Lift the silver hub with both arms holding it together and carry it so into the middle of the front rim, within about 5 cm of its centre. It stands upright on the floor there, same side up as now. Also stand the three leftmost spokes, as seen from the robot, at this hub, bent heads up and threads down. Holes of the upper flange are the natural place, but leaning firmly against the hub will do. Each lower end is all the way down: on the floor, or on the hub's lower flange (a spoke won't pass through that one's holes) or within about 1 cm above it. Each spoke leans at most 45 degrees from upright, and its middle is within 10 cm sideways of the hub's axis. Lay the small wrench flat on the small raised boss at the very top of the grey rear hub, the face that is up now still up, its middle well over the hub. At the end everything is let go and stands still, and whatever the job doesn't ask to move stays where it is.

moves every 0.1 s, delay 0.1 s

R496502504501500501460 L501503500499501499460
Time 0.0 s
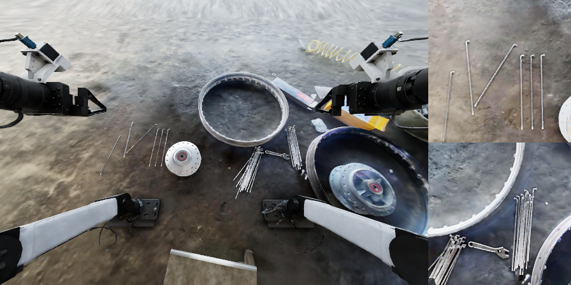C566 R586568306499590544600500501095 L410570306500590543600500499094

R492504508502500503460 L502506500498501498460
R480511519504501507469 L506514499496503495470
R470515529507501511490 L509520498495504492491
R454520539509502516495 L514530496492506488495
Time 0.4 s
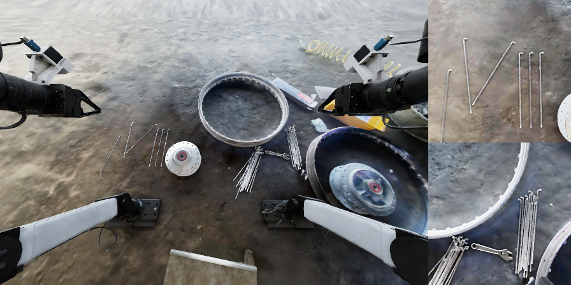C566 R583571308497590544600503502049 L411572305502591541600498498048

R445521546512503520500 L517534496491508485500
R435521546513503524500 L522539494490509481500
R431520544513504526500 L525541493490510478500
R427518537512504528500 L529539490491510475500
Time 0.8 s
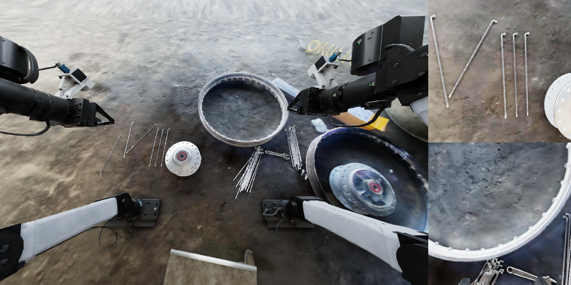C566 R567582318483586548598518503047 L415584303517594529598484494046

R424517531510503530500 L531536489492509473500
R423516521507502531500 L532532487494507472500
R422515513505501532500 L532528486494506471500
R421514502503499532500 L533524485495504470500
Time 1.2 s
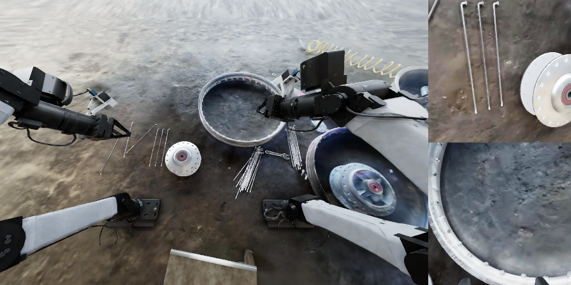C566 R544593322463578551591541503047 L423598298541590516591460492046

R422513494501498533500 L533520485496503469500
R425511484498497533500 L533516483497500469500
R427509477496496533500 L532512484498499469500
R432506467494495532500 L531507485498496469500
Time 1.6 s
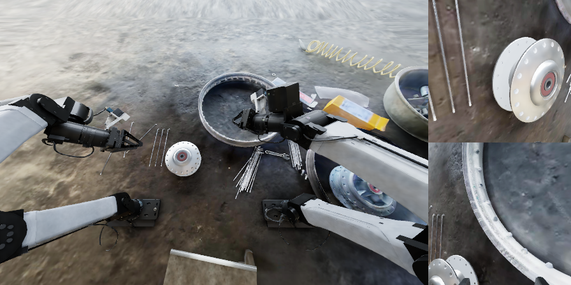C566 R521604316442568546577564504047 L431608292564576509577436496046

R435505460492493531500 L529504486499495469500
R443502452490492531500 L527500487499493470500
R448500447488491530500 L525497489500492471500
R458497449488492527500 L521494492501492475500
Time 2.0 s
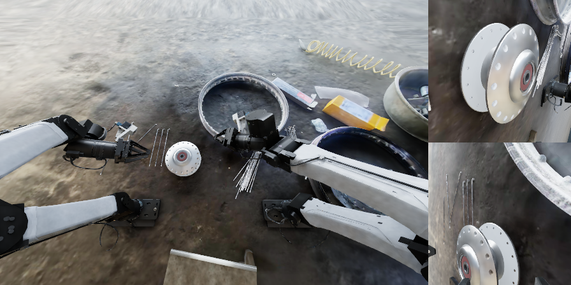C566 R503612300424556532559580500047 L438613286581558509557418504046

R465492453488492525500 L517492495501492478500
R474487468492494520500 L512491498501493483500
R481486478495496516500 L509491500501494486500
R487485490498498512500 L506490501501496490500
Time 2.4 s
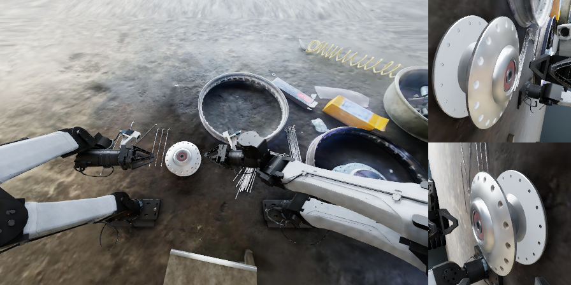C566 R494615285413545519545589492047 L443613283589543514543410507046

R492487495500499509500 L504491501500497493500
R495490499501499506500 L503491501500497494500
R496492499501499505500 L503492500499497494500
R496494498501498504500 L503492500499498495500
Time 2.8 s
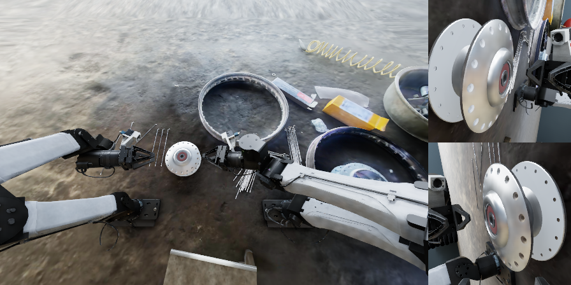C566 R493613284410540519539592491047 L443613283590540516540408506046

R497495498501498503500 L503493499498498495500
R498496498 L502495498498499496500
R499498498 L502496498498499497500
L501498498
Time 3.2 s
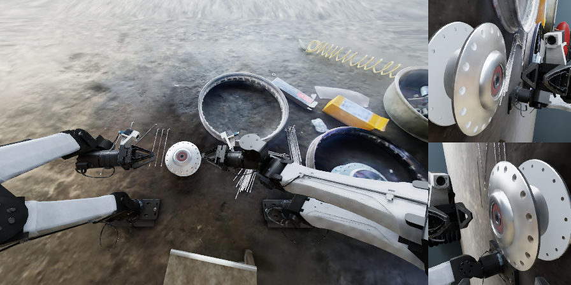C566 R492612283409538518537593492047 L444611284591537518536407506046

L501499498
hold
hold
hold
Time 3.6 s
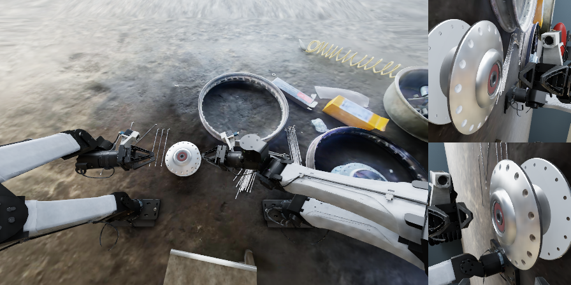C566 R492612283409537518536593492047 L444611283592535517535407508046

hold
R498505501 L500506500
R497509501 L500511499
R492519502 L503521500
R489525503 L504530502
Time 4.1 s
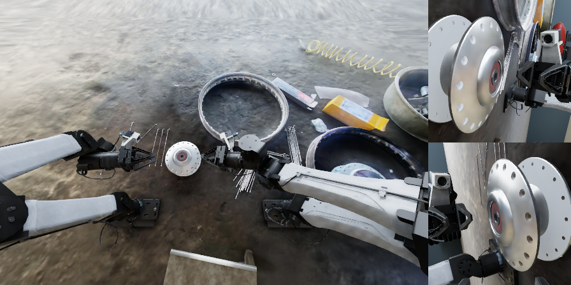C566 R491614283409538517537593492047 L445612282592535517534406510046

R482523506 L510531506502500502500
R478517509502502502500 L516529509503500502500
R474506512504503504500 L519522513504500503500
R471498515505504505500 L519517517505498502500
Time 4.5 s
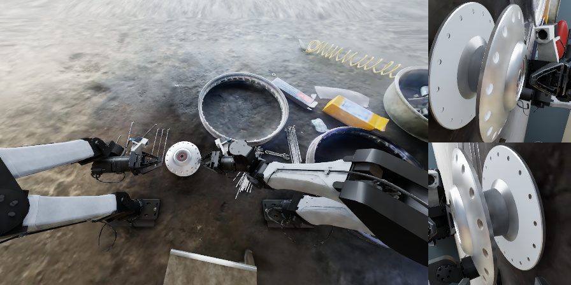C566 R487626281410542513541591489047 L449621280592535514534407512046

R474491516505504506500 L514510520505497502500
R480490515504504505500 L510506520504496501500
R489492513503504503500 L504502518504497500500
R493493511502503502500 L501499515504497500500
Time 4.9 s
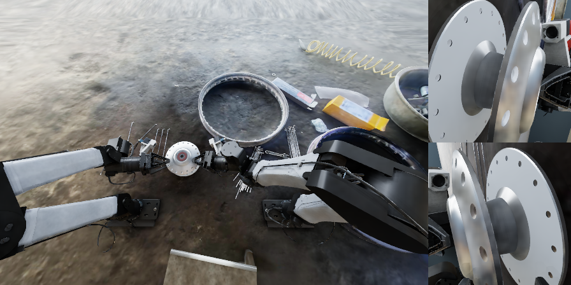C566 R481627283409539514538592491047 L454625281592537514536407511046

R495494509502503502500 L500498512504498500500
R495495509502503501500 L500498509504499500500
R496495509502503501500 L500498507504500500500
R496496508 L501498506504500500500
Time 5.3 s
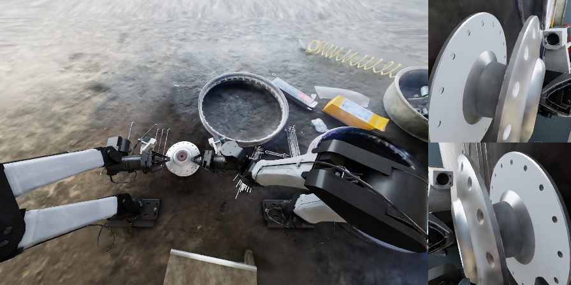C566 R480626284409538515537592492047 L454626283591537517536407511046

R497497506 L501498505503500500500
R498499504 L501498504
R499500502 L500499502
hold
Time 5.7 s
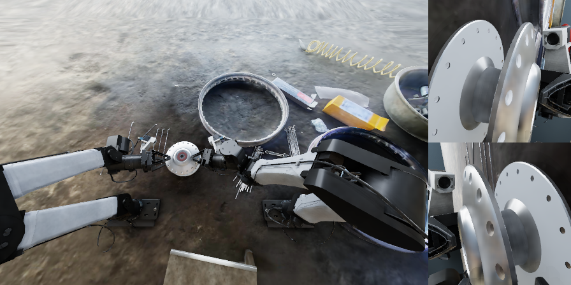C566 R479625285409538517537593492047 L454625284591537518536407509046

hold
hold
R500499500500499500460 L500500500500500500460
R500499500500499500460 L500500500500500500460
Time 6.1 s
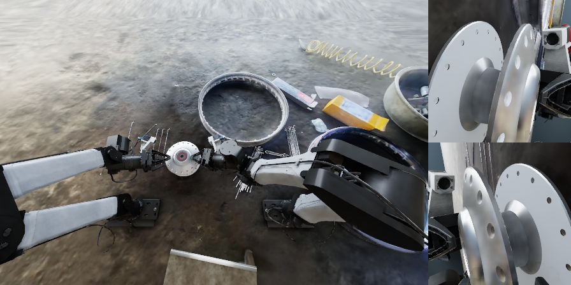C566 R479625285409538518537593492037 L454625285591537518535407509035

R500499500500499500473 L500500500500500500475
R500499499500499500485 L500499501502501500489
R499499499500500500485 L500498501503501500489
R499499499500500500485 L500498501503502500489
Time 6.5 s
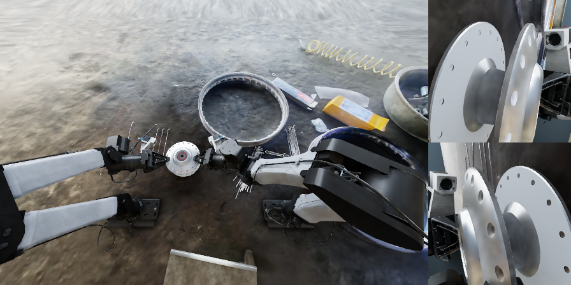C566 R479625286409538517537593492016 L454625284591537518535407512012

L500498501503502500490
L500498501503502500490
L500498501503502500490
L500498501503502501490
L501498501503501501490
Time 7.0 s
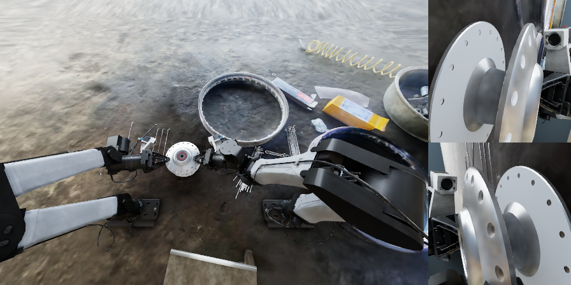C566 R479625285409538518537593491016 L454626284591537517535407512012

L501498501504501501490
L501498502504501501490
L501499502504501501490
R500497500 L501497502503501501490
R500495500 L501494502504501501490
R502486502 L503485504504501501490
R504477504 L504476506504501501490
R507462508 L508461510503501500490
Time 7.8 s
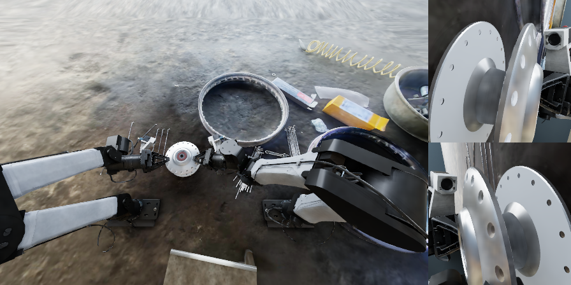C566 R479624285409537518536593491016 L454624284591537517535407512012

R510452512 L510451514503501500490
R512443515 L514442517
R515438517 L517437519
R521442522 L523442525
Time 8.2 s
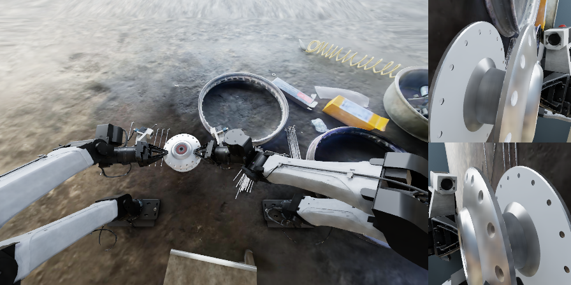C566 R482610289409537519536593493016 L457610288591537517536407510012

R526448526 L528448529
R534461534 L536462538
R539470541 L542471546
R547481550 L550483556504500500490
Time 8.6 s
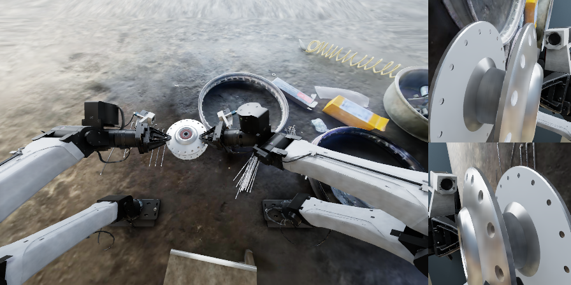C566 R490596298409538517536592489016 L465596297591538516536408514012

R551486557504498501490 L554488562507499500490
R552489561505498501490 L555492566508498501490
R552489561507497502490 L555492567510498501490
R553487561507498502490 L556491567510498500490
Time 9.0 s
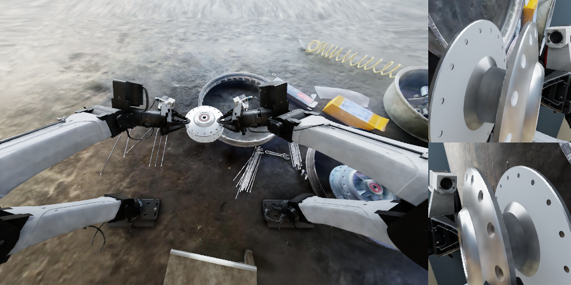C566 R506595315409539515537592485016 L481595314591539512536409518012

R553486560507498501490 L556491565510498500490
R554486558506498501490 L557492564509498500490
R554487557506498501490 L557492562509498500490
R555489554505498501490 L557495559508498500490
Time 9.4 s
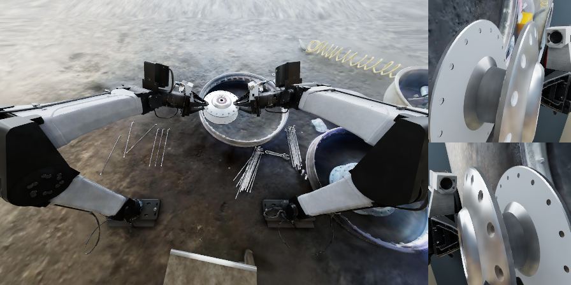C566 R521595334409538516536592487016 L495595332591539513537408516012

R554492551503499501490 L557499556506498500490
R549500544 L552507549505499500490
R545507537 L548514543503499500490
R537519526 L540527532
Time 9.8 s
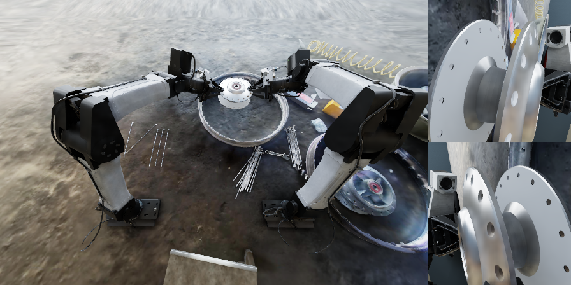C566 R538597356409537518537593492015 L513597355591538516536407511012

R532528520 L535535526
R525533512 L527540518
R520533510 L523541516504499500490
R515527507503499501490 L518536513506499500490
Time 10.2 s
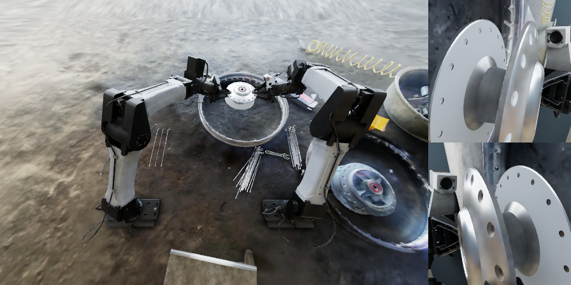C566 R547610363409537516536593488015 L522610362591539514537408516012

R512521507505499501490 L515530513508499500490
R509513506507499500490 L511523511510499499490
R507509504507499500490 L509519510510499499490
R505506503507499500490 L507516508510499499490
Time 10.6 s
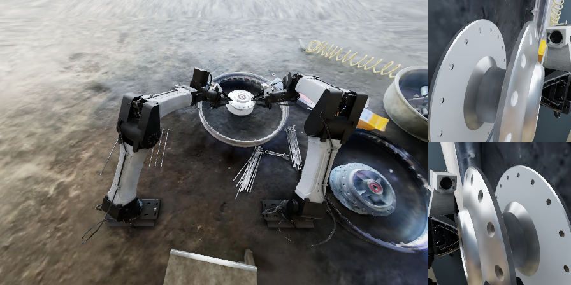C566 R549622364408537515535592485015 L524621363591540513538409518012

R504507501506499501490 L506516507509499499490
R504506500505500501490 L506515505508499500490
R504505499504500501490 L505513504507499500490
R504500499503500501490 L505509504507499500490
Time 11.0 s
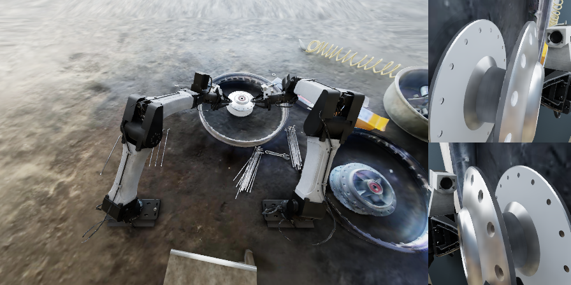C566 R550625365408537516535593488015 L525625364591539514537408515012

R505499499 L504508504506498500490
R505499499 L504508503505498500490
R505499498 L504508503505498500490
R505499498 L504508503505498500490
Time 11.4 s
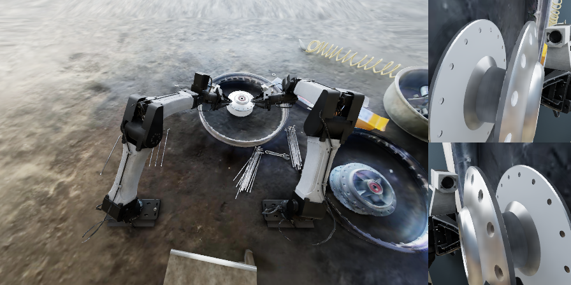C566 R550625366408536517535593490015 L525625364591538514537408513012

R504499498 L504507503504498500490
R503499498 L504507503503498501490
R502499497 L503506502
R501499497 L503505501
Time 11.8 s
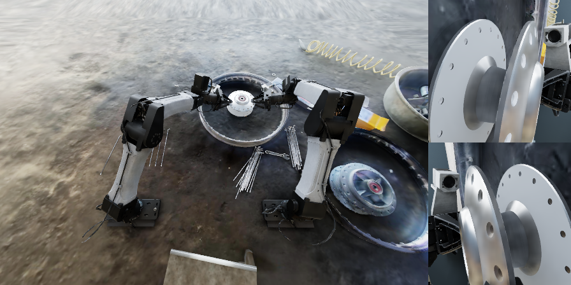C566 R550625366408535517534594492015 L525626365592537515536407510012

R501499497 L503505501
R500498498 L503505502
R501498498 L502505502
R501497499 L502505502
